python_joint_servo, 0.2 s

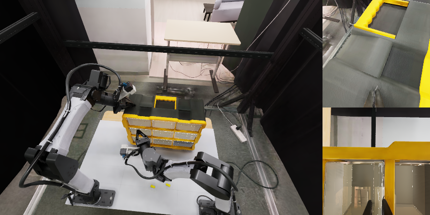R joints 70 111 54 57 41 -90, 279 119 193, 88 48 -1, 0 1 100, 10. L joints -7 92 101 -65 46 49, 353 148 327, 32 -75 -58, -93 -36 -4, 0. Camera -86 -14 859, 63 4 -77, 9 -100 2
right.servo_j([1.215, 1.937, 0.940, 0.988, 0.723, -1.577])
right.gripper.move(0.010)
left.servo_j([-0.115, 1.599, 1.764, -1.133, 0.799, 0.848])
left.gripper.move(0.000)

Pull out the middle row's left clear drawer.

right.servo_j([1.237, 1.924, 0.921, 0.999, 0.754, -1.568])
right.gripper.move(0.000)
left.servo_j([-0.117, 1.604, 1.750, -1.154, 0.782, 0.846])
